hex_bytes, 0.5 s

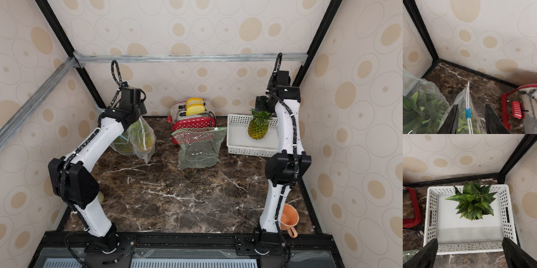R 303 577 632, 10 81 58, 99 -2 -16, 80. L -321 566 642, -29 50 82, 93 -3 35, 32. Camera 878, -1 77 64, 100 1 0

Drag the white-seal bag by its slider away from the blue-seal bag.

8008008008008008002327FB7F68028007F080EFFF
